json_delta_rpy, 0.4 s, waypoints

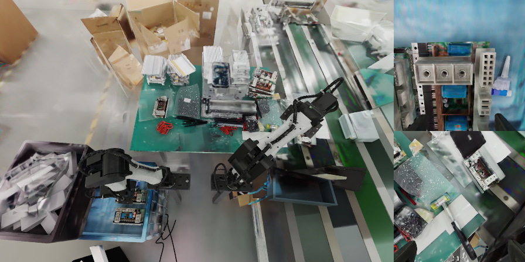R 215 -410 240, 41 -38 -83, -68 -74 0, 94. L -45 382 -128, 0 20 -98, 100 -2 -1, 67. Camera -185 36 905, 46 -1 -89, 2 -100 2

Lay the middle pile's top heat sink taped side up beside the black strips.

{"right": {"rotation": {"roll": 0.0, "pitch": -0.1, "yaw": 0.0}}, "left": {"position": {"x": 2.2, "y": -10.4, "z": 8.4}, "rotation": {"roll": -2.3, "pitch": -0.6, "yaw": 0.0}}}
